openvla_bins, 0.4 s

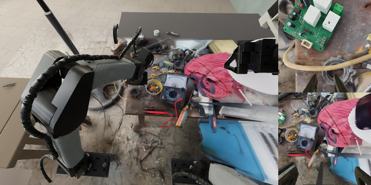R 287 -72 302, 5 -4 100, 100 3 -5, 93. L -7 -63 634, 3 8 100, 100 1 -4, 29. Camera 564, -2 -46 -89

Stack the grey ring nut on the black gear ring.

128 128 128 128 128 128 255 128 128 128 128 127 128 76
